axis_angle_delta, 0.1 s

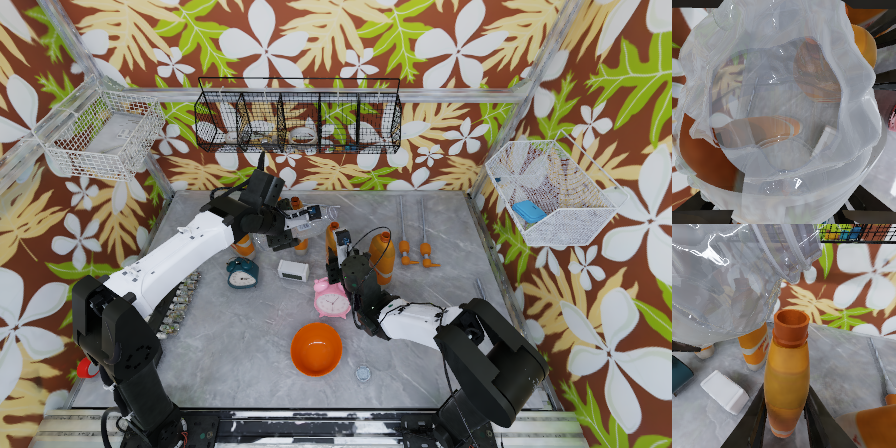R 396 -63 151, 92 30 -26, 31 -95 1, 35. L 431 51 197, 50 -35 -79, -87 -22 -45, 73. Camera -44 -58 800, 63 0 -78, 0 -100 0

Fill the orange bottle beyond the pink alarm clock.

right position: 0.1 0.0 1.3; rotation: 0.53 -0.78 -0.34 1.4; gripper: 1.5
left position: 0.2 1.7 1.3; rotation: 0.95 -0.15 -0.26 15.2; gripper: 6.1
